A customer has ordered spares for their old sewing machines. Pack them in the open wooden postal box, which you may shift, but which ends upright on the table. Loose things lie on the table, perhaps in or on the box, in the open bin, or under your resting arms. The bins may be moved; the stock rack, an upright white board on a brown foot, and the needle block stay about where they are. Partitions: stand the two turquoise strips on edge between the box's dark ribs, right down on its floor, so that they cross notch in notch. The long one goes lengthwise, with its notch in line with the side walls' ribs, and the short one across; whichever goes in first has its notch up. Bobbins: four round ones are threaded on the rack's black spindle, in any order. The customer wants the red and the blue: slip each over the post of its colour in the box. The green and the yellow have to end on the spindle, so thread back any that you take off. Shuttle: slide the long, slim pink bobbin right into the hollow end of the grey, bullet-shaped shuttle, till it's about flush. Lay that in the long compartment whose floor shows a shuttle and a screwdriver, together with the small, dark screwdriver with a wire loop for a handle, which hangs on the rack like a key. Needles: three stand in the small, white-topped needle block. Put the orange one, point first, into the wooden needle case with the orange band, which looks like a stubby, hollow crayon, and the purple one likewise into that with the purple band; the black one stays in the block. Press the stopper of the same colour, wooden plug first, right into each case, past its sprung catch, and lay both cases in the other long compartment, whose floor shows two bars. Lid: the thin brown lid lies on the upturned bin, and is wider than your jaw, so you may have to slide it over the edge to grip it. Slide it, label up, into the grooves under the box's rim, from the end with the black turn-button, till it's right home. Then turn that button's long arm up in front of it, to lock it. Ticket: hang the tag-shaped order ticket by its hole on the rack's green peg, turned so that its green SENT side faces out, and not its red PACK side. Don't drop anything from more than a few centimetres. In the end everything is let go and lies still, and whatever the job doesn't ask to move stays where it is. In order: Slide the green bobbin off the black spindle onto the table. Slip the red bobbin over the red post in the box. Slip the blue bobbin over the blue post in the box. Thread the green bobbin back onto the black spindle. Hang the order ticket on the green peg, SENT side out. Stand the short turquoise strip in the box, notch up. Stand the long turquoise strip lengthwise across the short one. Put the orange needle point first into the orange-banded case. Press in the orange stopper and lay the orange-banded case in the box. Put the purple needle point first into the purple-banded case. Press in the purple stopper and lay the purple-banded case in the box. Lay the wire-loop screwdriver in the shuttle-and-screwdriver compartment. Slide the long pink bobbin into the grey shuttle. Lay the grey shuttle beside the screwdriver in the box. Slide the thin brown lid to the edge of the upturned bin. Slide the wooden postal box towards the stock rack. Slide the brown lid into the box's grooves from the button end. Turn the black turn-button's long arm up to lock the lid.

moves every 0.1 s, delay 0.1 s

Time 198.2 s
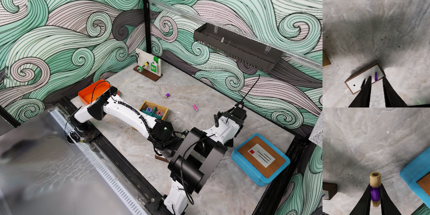C550 R565686348504597523599500485020 L515694337526594522565500424026

L499509500
L498508500
L498508500
L498508500
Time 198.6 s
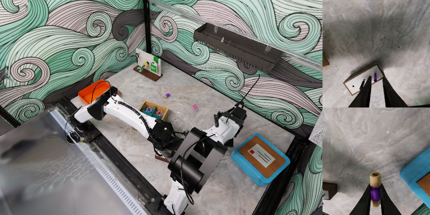C550 R565686348504597523599500485020 L516695337527594522565499424026

L498507500
L499505500
L500503500
hold
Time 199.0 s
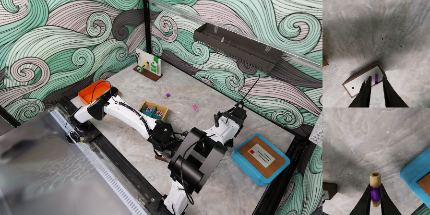C550 R565686348504597523599500485020 L515696338526594522565500424026

hold
hold
L500500499500500500473
L500501499500500500473
